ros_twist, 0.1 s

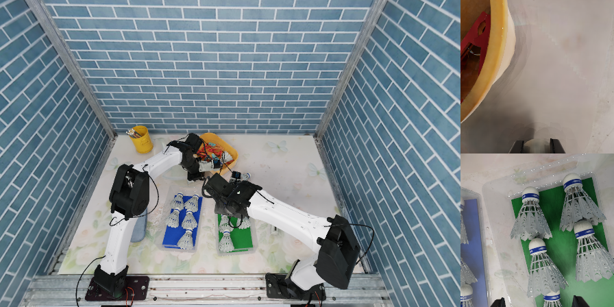R 234 -72 153, 39 9 -92, -14 -98 -16, 48. L 439 49 39, 11 -32 -94, -99 -9 -9, 18. Camera -121 -67 881, 64 -1 -77, 0 -100 1

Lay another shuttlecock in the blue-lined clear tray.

right_twist: {linear: {x: 0.246, y: -0.102, z: -0.013}, angular: {x: 0.03, y: 0.37, z: -0.80}}
right_gripper: {position: 0.048}
left_twist: {linear: {x: -0.014, y: 0.011, z: 0.230}, angular: {x: 0.04, y: 0.02, z: 0.24}}
left_gripper: {position: 0.017}
